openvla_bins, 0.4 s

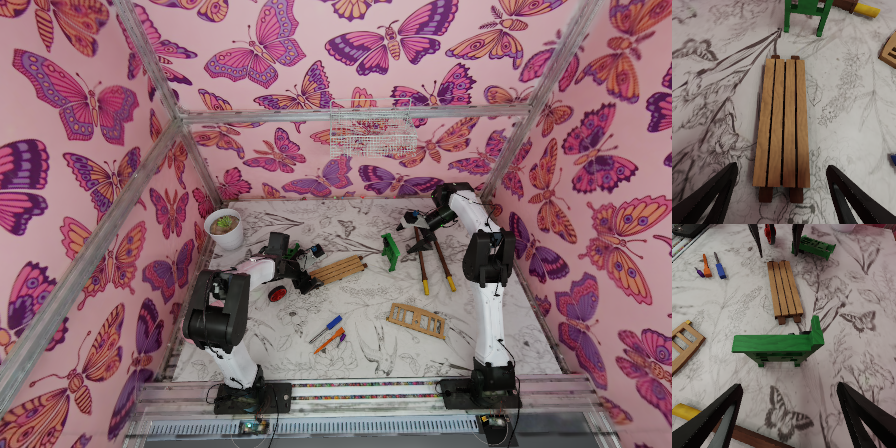R 237 53 962, -73 55 41, -26 -77 58, 92. L -68 166 947, 65 23 72, 41 70 -59, 88. Camera 887, -2 -64 -77

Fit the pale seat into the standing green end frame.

128 127 128 128 129 127 255 129 129 128 127 129 128 243
